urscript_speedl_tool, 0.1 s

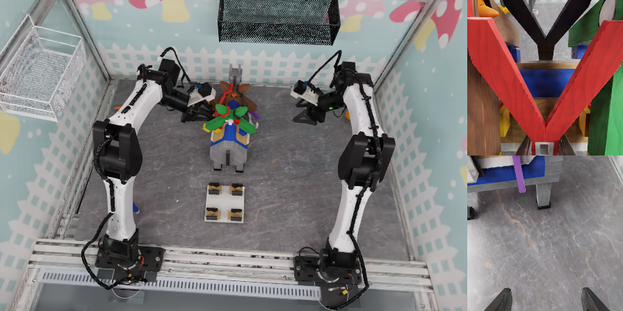R 231 781 614, -66 72 21, 26 -4 96, 59. L -62 756 578, 85 52 -8, -10 1 -100, 21. Camera 944, 1 87 49, 100 -1 0

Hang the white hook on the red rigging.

speedl(in_tool([-0.260, 0.081, -0.064, -0.16, -0.59, 0.23]), a=5) # right
rq_move(93) # right
speedl(in_tool([0.000, 0.000, 0.000, 0.00, 0.00, 0.00]), a=5) # left
rq_move(255) # left
